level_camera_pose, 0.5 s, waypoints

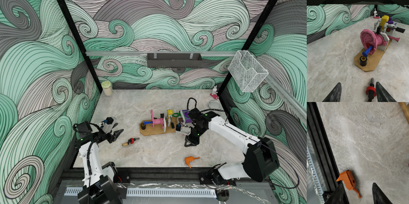R 203 749 307, -38 91 -17, 29 30 91, 45. L -205 665 366, 65 37 67, 71 2 -70, 56. Camera 861, 0 76 65, 100 0 0
R551687327462591483529530591045 L449666341565537567571502430056

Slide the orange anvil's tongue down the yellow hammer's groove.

R557693317490599490504511599046 L449666341567535565570500429057
